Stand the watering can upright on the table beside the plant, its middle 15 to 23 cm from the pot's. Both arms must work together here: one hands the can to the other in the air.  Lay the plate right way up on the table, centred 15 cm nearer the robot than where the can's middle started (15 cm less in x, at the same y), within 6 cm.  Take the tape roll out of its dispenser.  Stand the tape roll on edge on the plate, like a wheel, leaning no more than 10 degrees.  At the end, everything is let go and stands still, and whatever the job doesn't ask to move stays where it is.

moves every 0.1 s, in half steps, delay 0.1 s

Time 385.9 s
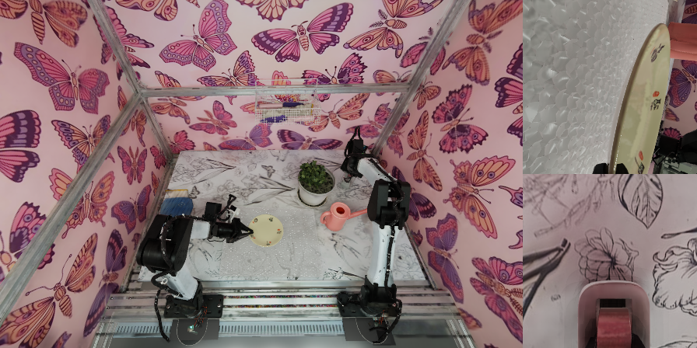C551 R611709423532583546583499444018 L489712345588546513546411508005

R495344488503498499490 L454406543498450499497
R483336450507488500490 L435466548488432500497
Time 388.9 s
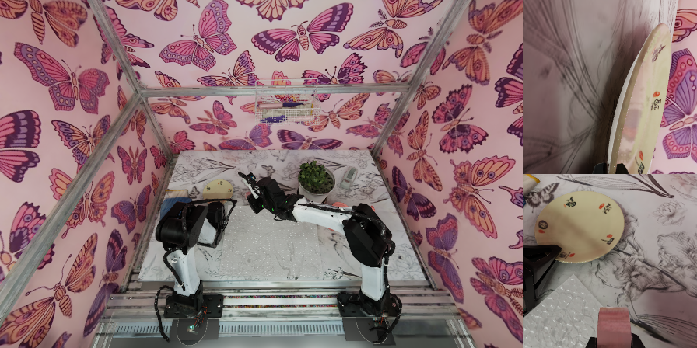C551 R483692374443559557571501570018 L446721384487545589492410544005

R413476514515480514490 L491514492494496503497
R442466508513486514490 L492514493494496503497
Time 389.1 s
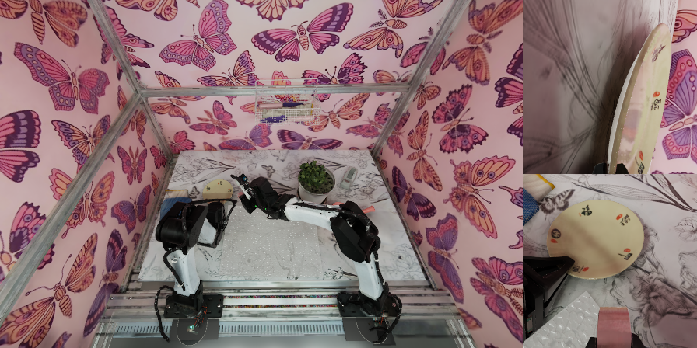C551 R475695376439557555567500574018 L446721384487544589492410544005

R460460505511492513490 L492514493494498503497
R471462502509494512490 L495514493494498503497
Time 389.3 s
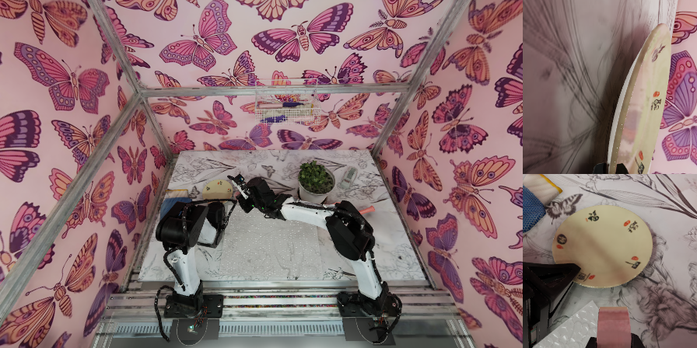C551 R473695376437556554565500576018 L446721384486544589492410543005

R474464501508496510490 L497512494495500501497
R477466500507496508490 L497512494
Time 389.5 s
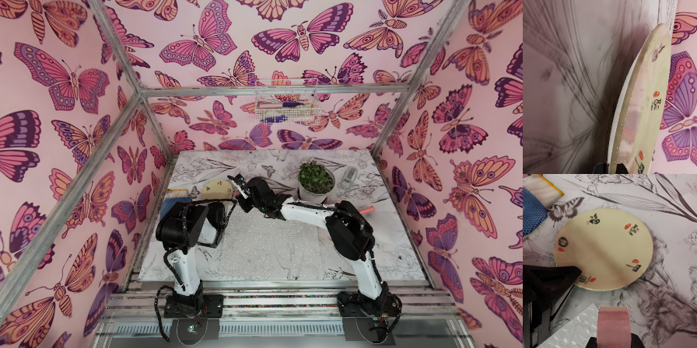C551 R472694377436555554564500576018 L446721384485544589492410543005

R477468500507496508490 L497512494
R479472500505496507490 L499512495
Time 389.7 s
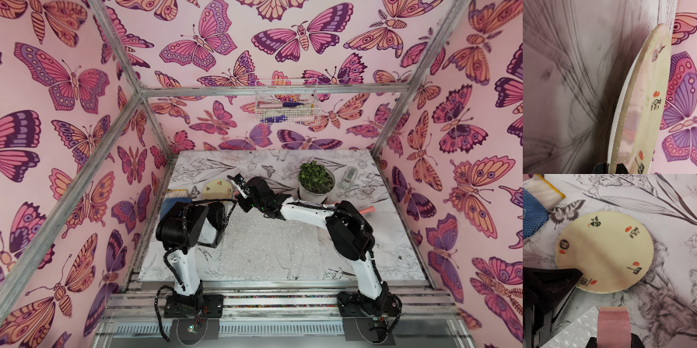C551 R471693377436554554564500577018 L446721384485544589492410543005

R486484501503498506490 L499510495
R493496500 L499510495
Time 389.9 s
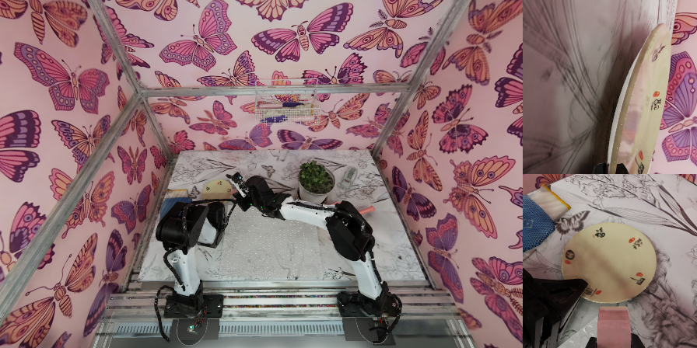C551 R470690377434552554563500577018 L446721384485544589492410543005

L499510495
R500504500 L499510495
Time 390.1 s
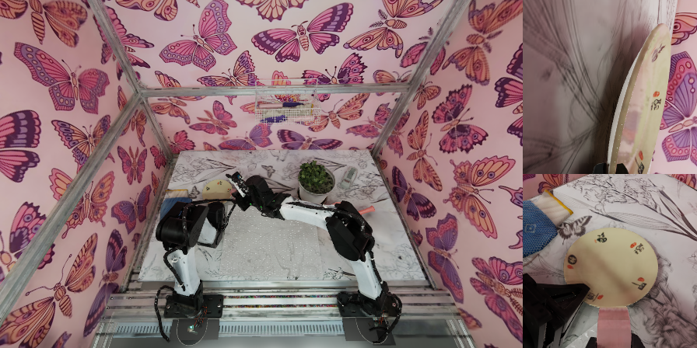C551 R469690377433551554563500578018 L446721384485544589492410543005

L499510495
L499510495
